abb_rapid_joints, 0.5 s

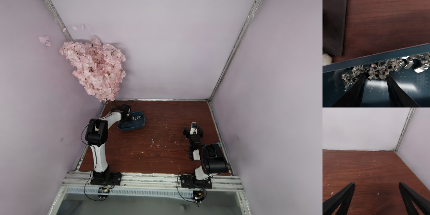R joints 3 89 11 68 10 -1, 363 -318 111, 97 -13 -22, -12 -99 7, 93. L joints -8 121 84 -31 -9 -8, 473 259 23, 37 8 -93, 3 -100 -7, 47. Camera -101 -86 930, 63 3 -77, 3 -100 -1
T_ROB_R: MoveAbsJ [2.8,89.5,10.6,67.7,10.3,-1.3], vmax, fine, tool0;
T_ROB_R: g_MoveTo 92.6;
T_ROB_L: MoveAbsJ [-8.2,121.2,84.0,-30.6,-8.7,-8.2], vmax, fine, tool0;
T_ROB_L: g_MoveTo 46.7;

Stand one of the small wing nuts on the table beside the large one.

T_ROB_L: MoveAbsJ [-8.2,121.6,83.6,-29.7,-8.7,-8.2], vmax, fine, tool0;
T_ROB_L: g_MoveTo 47.6;
